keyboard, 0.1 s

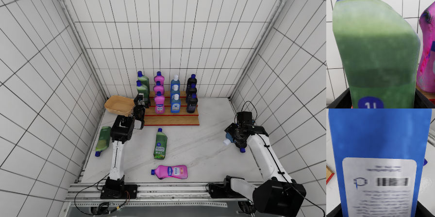R 425 715 390, 22 88 41, 64 18 -75, 72. L -158 727 739, 3 -21 98, 100 2 -3, 77. Camera 889, 0 76 64, 100 1 0

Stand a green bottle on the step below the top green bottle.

R> a4 f10 s3 k1 e4 j1 x15 L> z15
